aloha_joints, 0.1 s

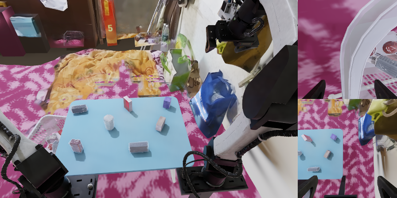R joints -13 77 98 -83 -5 -10, 276 -281 411, 47 -2 -88, -3 -100 0, 94. L joints 50 155 66 3 9 -31, 242 472 -145, 17 -5 -98, 97 -17 17, 76. Camera -219 15 670, 72 -10 -68, -10 -99 4
[0.864, 2.701, 1.151, 0.048, 0.160, -0.535, 0.81, -0.226, 1.343, 1.705, -1.449, -0.088, -0.180, 1.00]

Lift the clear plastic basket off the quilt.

[0.864, 2.701, 1.149, 0.055, 0.152, -0.532, 0.81, -0.226, 1.343, 1.705, -1.449, -0.088, -0.180, 1.00]
